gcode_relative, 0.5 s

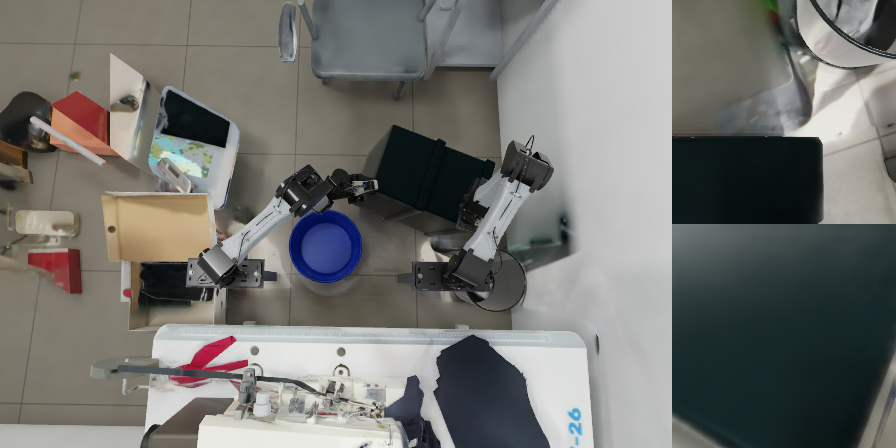R -329 118 445, -26 86 -44, 96 18 -20, 52. L -200 475 434, 11 33 -94, 95 -31 0, 0. Camera 18 -6 1705, -16 0 -99, -2 100 0

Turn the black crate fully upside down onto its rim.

T1 G91 G1 X2.6 Y3.9 Z1.1 A-0.7 B0.5 C0.6 S51.1
T2 G91 G1 X2.7 Y10.5 Z-0.7 A1.0 B-0.2 C-0.4 S0.5
